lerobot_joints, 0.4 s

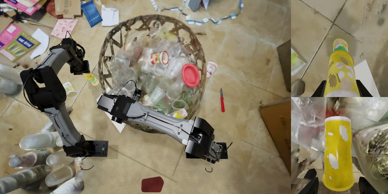R joints 68 124 110 -76 4 87, 168 73 288, 6 -4 -100, -33 -95 2, 59. L joints 10 136 101 -53 0 0, 445 388 166, 3 0 -100, 17 -99 1, 43. Camera 82 2 964, 25 1 -97, 1 -100 -1
{"right_j1.pos": 68.2, "right_j2.pos": 124.2, "right_j3.pos": 109.9, "right_j4.pos": -76.5, "right_j5.pos": 4.2, "right_j6.pos": 87.0, "right_grip.pos": 64, "left_j1.pos": 10.0, "left_j2.pos": 135.6, "left_j3.pos": 100.6, "left_j4.pos": -53.1, "left_j5.pos": 0.5, "left_j6.pos": 0.4, "left_grip.pos": 47}

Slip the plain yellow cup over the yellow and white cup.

{"right_j1.pos": 68.2, "right_j2.pos": 124.2, "right_j3.pos": 109.9, "right_j4.pos": -76.5, "right_j5.pos": 4.2, "right_j6.pos": 87.0, "right_grip.pos": 63, "left_j1.pos": 10.0, "left_j2.pos": 137.4, "left_j3.pos": 100.4, "left_j4.pos": -52.9, "left_j5.pos": 0.7, "left_j6.pos": 0.3, "left_grip.pos": 45}
